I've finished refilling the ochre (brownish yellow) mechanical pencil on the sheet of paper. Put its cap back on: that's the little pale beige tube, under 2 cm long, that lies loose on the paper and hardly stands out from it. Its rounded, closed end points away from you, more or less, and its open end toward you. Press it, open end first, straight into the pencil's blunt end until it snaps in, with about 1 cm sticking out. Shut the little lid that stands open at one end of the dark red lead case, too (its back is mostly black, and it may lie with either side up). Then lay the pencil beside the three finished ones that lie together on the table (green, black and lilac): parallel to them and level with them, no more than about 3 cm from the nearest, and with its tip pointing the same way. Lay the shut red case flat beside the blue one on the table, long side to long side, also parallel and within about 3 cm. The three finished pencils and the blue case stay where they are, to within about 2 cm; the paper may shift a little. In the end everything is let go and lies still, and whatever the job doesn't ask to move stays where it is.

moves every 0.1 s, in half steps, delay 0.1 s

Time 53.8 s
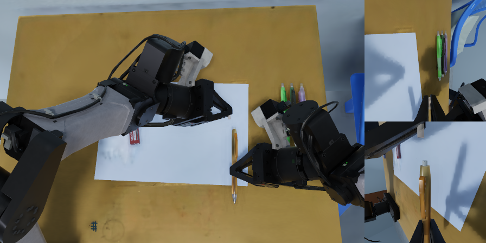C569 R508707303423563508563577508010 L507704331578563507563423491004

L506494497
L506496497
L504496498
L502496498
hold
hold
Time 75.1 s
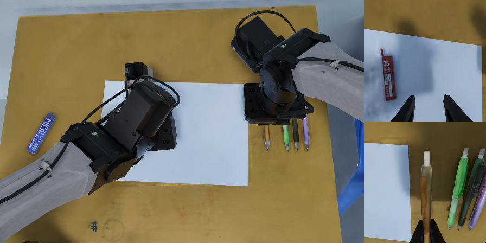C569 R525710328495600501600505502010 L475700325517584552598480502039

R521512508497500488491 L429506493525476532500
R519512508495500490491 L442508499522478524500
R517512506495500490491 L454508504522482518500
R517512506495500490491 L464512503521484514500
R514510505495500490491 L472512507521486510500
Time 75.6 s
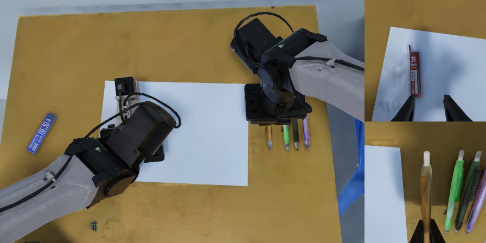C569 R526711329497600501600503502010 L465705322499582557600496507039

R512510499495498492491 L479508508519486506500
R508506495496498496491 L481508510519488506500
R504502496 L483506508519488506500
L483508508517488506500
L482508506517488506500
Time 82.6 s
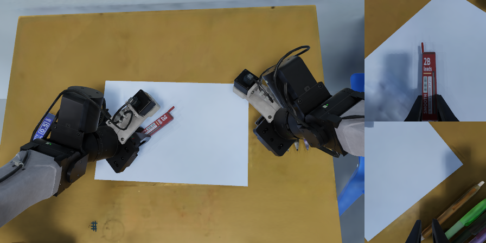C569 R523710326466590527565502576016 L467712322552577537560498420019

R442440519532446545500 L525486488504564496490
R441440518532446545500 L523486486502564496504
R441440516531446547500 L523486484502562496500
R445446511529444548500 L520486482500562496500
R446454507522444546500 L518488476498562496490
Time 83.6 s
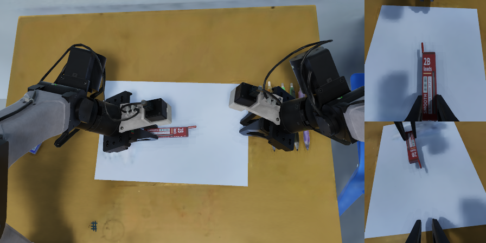C569 R512712325425566504514510598016 L472711322565576502502501400019

R425466519519480526500 L507486487493506495490
R431466514516484523500 L505486489493504495504
R437468516514488519500 L505488491494502497500
R445468515512492519500 L503494494
R447470515512492517500 L502496496498500498490
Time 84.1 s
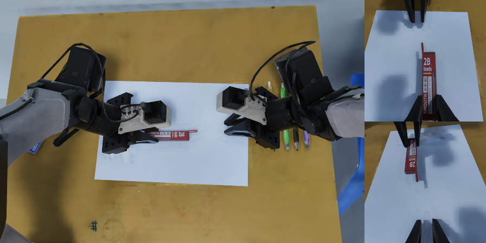C569 R506714326421561501506506600016 L472710321566575498498499400019

R449470517510494517500
R451472517509494515500 L500500500500500500504
R451472517509494515500
R455468516509494513500
R461466516509494513500 L498500502502500500490
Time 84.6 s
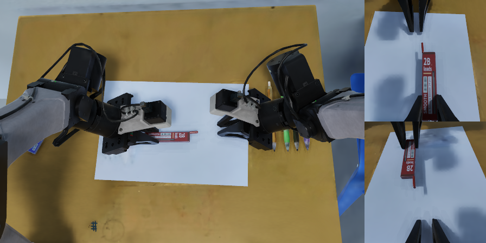C569 R502716326420559500505506600016 L473710320567574497498498400019

R465464517509496513500
R467466515509496513500 L500500502502500500504
R467466515507496513500
R469468515507496511500
R473470511507496511500 L500500502500500500490
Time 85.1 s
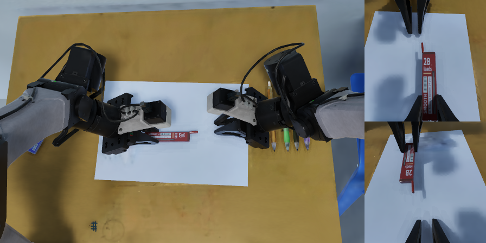C569 R500714327419558501504504600016 L472710320567574497498498400019

R482480506505496508500
R492490499501496506500 L500500502500500500504
R496494498
hold
L500500502500500500490
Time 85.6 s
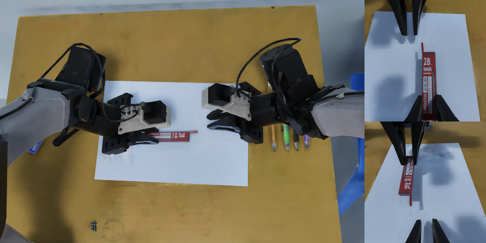C569 R498711328416554501502502600016 L472710320567574497498498400019

hold
L500500502500500500504
R480500498500500498484
R459498494500500498484
R453498492 L500502500500500500490
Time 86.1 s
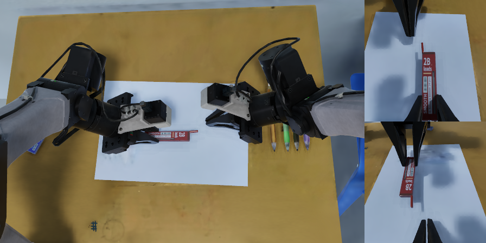C569 R496711328416554500501502600002 L473710320567574497498498400019

R462502498
R485506507502506496500 L500502498500500500504
R497506514502508496500
R502506504504508496500
R503506492504508496500 L500500498500500500490
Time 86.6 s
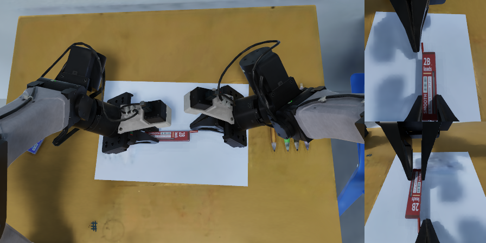C569 R490710325415553497499504600000 L473710320567574497498498400019

R502506482504506496500
R507508471503506494500 L500500498500500500504
R511506469501506494500
R511500467502506496500
R505496467 L500500502500498500490
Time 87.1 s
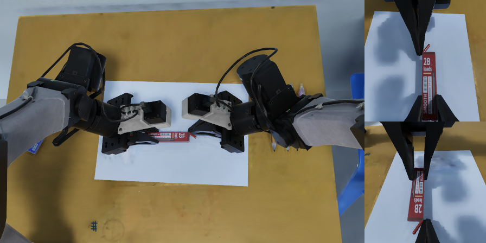C569 R489712323416554499501503600000 L472710320567575497498497400019

R499492470
R494490474 L500500504502498500504
R492490475 L500500504
R490488475 L500500504
R488488477 L503498506504500500490
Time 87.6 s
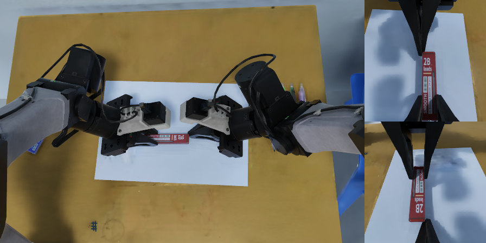C569 R488713322417555502504503600000 L472710319566575496498496400019

R502486478 L503498506
R512484477 L503496506504500500504
R520484476502494502500 L505496506
R526486476 L503496508
R530486477 L503496508504498500490
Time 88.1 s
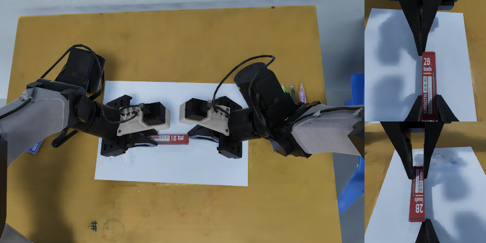C569 R488713322417555502505503600000 L472710319566575496498496400019

R532486477 L501498508
R532486479 L500498502500500502504
R534488477
R532490477 L494500501
R528490477 L494502501500498504490
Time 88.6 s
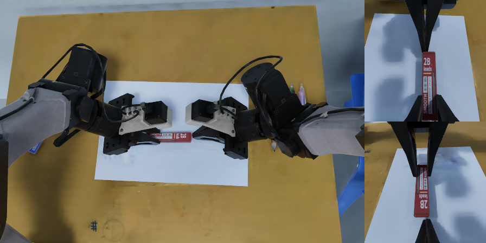C569 R491712321416555501503502600000 L473710320568574497498498400019

R523490486 L494502497
R523488492 L493502495496500502504
R523490492 L495500492
R524490494 L495500494
R518492494 L497500494498500500490
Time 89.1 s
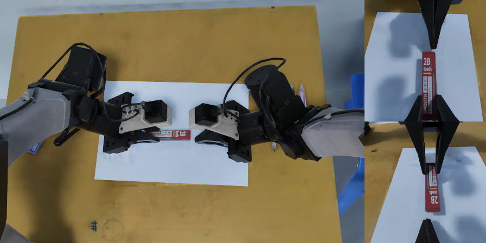C569 R492712319416554499501503600000 L473710321567574498499499400019

R510498497 L497500494
R506504495 L497500494498502500504
R506506495 L497500494
R502504500 L499500494
R500500502 L500500496500502500490
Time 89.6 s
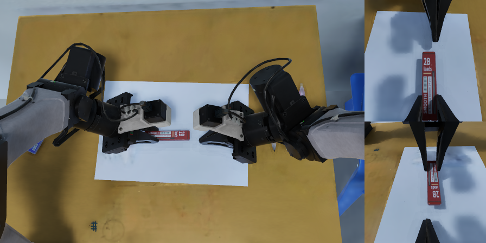C569 R494711318416555499501502600000 L472710321567574498499498400019

hold
L502498500500502500504
hold
hold
L502498502500500500490
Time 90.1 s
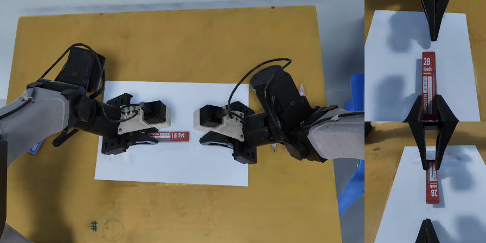C569 R494711318416555499501503600000 L472710320567575497498498400019

hold
L502500500500500500504
hold
R508482483502502496530 L478498498500484500500
R519466462501502492530 L453494496500470500490
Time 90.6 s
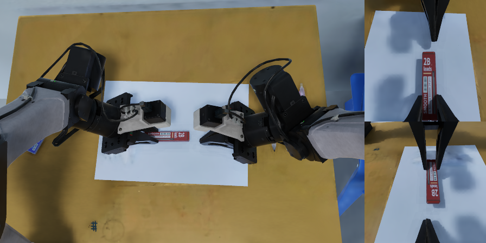C569 R494711318416555499501503600005 L472710320567575498498498400019

R529454443501502488519 L431494492500456500490
R532458435499502484500 L423500495498450500504
R531472427494500480500 L423504497498448500500
R535484422492500477500 L426504501500448500500
R539486422490502475500 L424504501500446500490
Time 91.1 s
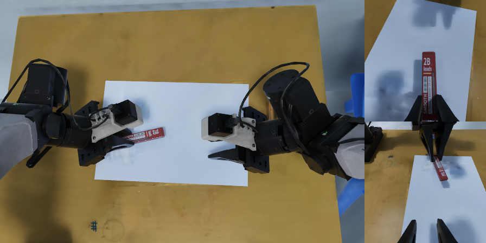C569 R499697310417556502501498600029 L459707318565575514524498403019

R539486422492502475500 L426504503500446500490
R531500443490502479500 L424506503500446500504
R523520464490504481500 L424510501500448500500
R516536480488504483500 L422512501500448500500
R511534485491504487500 L422514501500448502490
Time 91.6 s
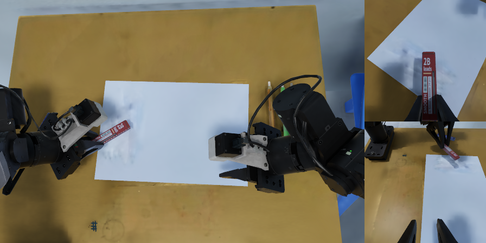C569 R503691301421562502500498600029 L444706317557575535554498416019

R505528487493502489500 L422514499500448502490
R503526488493502491500 L422514499500448502504
R501522492493502493500 L426514501500450500500
R502518496495502494500 L434516502500454500500
R502514498 L444514501502462502490
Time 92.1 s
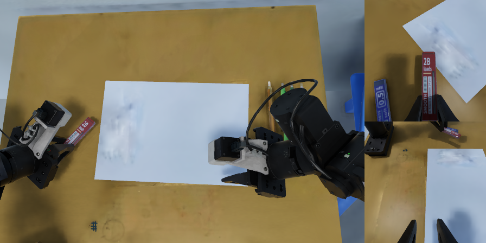C569 R504693299424565501502500600029 L430706316543575550578497437019

R502510498 L462512504502474502490
R500504498 L468516505504478502504
L472520507504482502500
L472524505502480502500
L472524505502482502490
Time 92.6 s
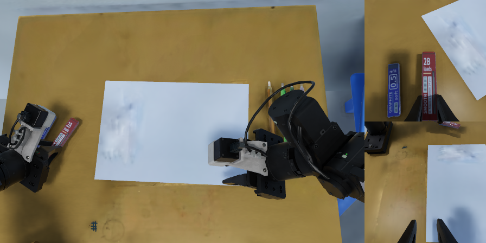C569 R504694299425566501502501600029 L424708315536575555585497448019

L474524504502484502490
L474524504502484502504
L474526504502484502500
L478522504502486502500
L482520504502488502490
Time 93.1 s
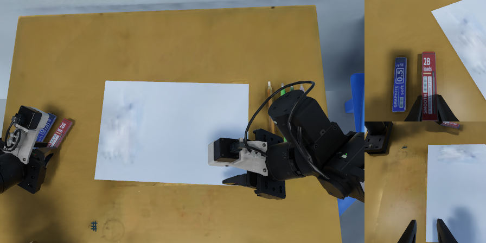C569 R504695299425566501502501600029 L421710315532575558589497454019

L488516505502492502490
L490514503502492502504
L490514503500492500500
L490514501500492500500
L490512503500494500490
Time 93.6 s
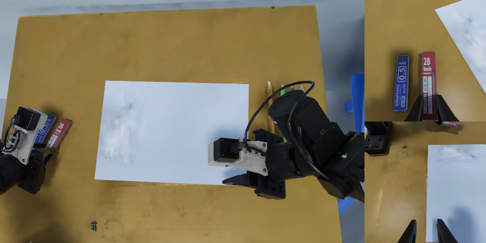C569 R504695299425566501502501600029 L420711316531575558590498456019

L492506505
L495500507502498502504
L498498504
hold
L502500500500500500490
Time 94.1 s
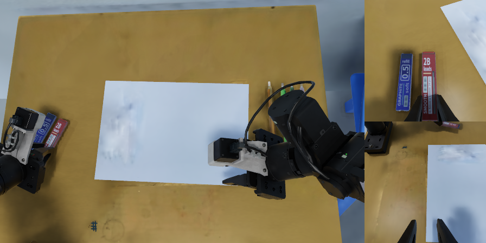C569 R504695299425566501502501600029 L419712316529575560591498458019

hold
L502500500500502500504
L496506504500500500500
L493512507500498500500
L489516509500496500490
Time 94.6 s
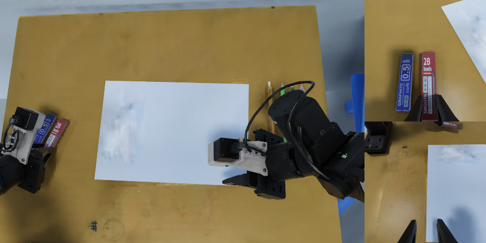C569 R504695299425566501502501600029 L419713316529575559591498459019

L491516509
L493516507502498502504
L494512505
L494512503
L494512505502498502490
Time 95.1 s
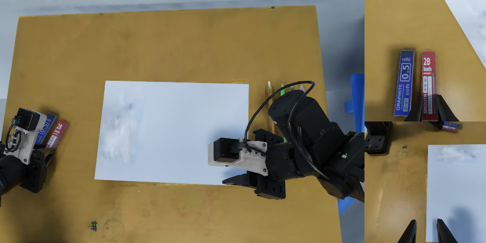C569 R504695299425566501502501600029 L418716317528575559591498459019

L496510502
L496506502500498500504
L498506500
L498506500
L498506498498500498490
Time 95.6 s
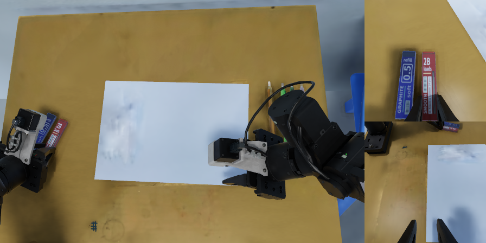C569 R504695299425566501502501600029 L418717318527575561592499460019

L500506496
L500506496496500498504
L500504496
L499504494
L499506494496500500490
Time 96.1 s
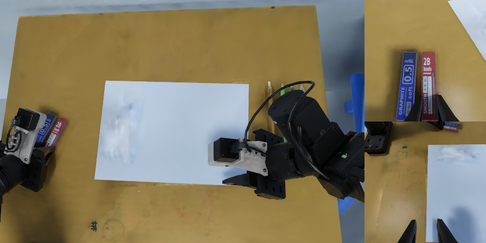C569 R504695299425566501502501600029 L418717318528574561592499460019

L499504494
L501504494496500500504
L501504494
L500504496
L500502496498500500514
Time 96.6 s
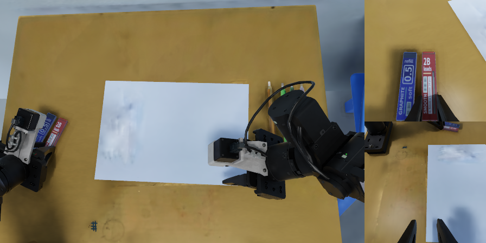C569 R504695299425566501502501600029 L418717318528574561592499460019

L500500496498500500505
hold
hold
L502466496
L502434496
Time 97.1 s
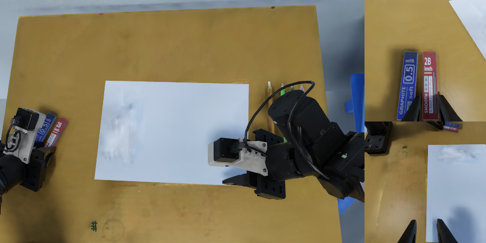C569 R504695299425566501502501600029 L417717318527575561592499460024

L502402500
L501384506
L506386501
L511392493
L511426491
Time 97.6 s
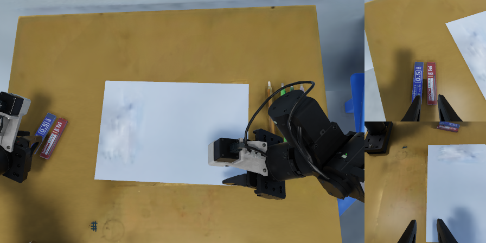C569 R504695299425566501502501600029 L416699319526575560592499461024

L511456493
L512482495
L508482501506504499500
L503478508510504501500
L501478512510504503500
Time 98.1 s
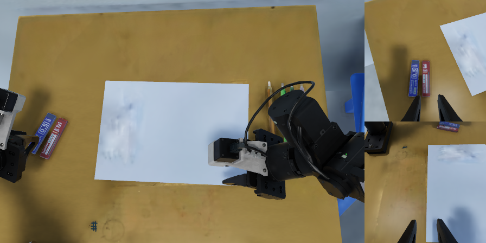C569 R504695299425566501502501600029 L417695316528578557592495462024

L501476512512502503500
L501478512510502503500
L501484512508502501500
L503490510506502499500
L503496508
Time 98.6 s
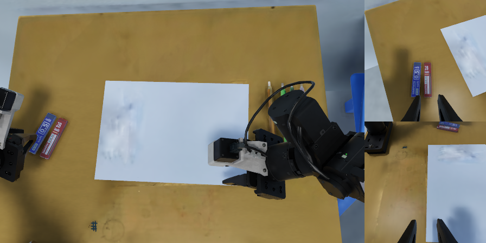C569 R504695299425566501502501600029 L417693317526576559592498461024

L503496506
L503498506
L501498506
L500498504
hold
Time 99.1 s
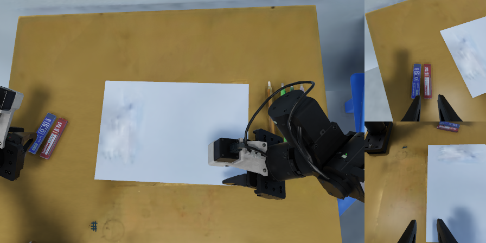C569 R504695299425566501502501600029 L417692317527575560592498461024

hold
hold
hold
hold
hold
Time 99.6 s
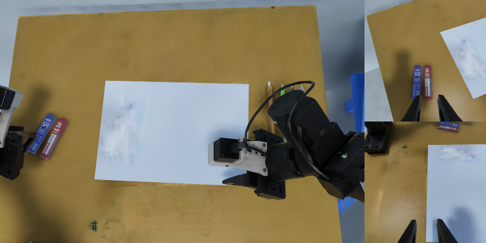C569 R504695299425566501502501600029 L417692318527575561592499460024

hold
hold
hold
hold
hold
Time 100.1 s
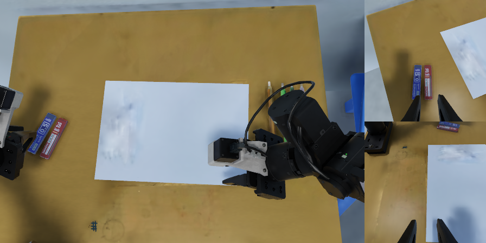C569 R504695299425566501502501600029 L417692318527575561592499460024

hold
hold
hold
hold
hold
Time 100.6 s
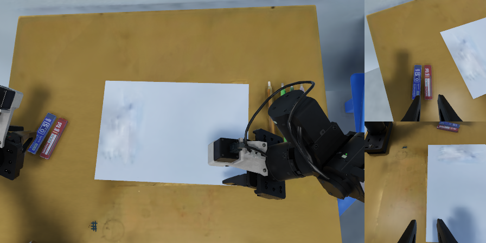C569 R504695299425566501502501600029 L417692318527575561592499460024

done
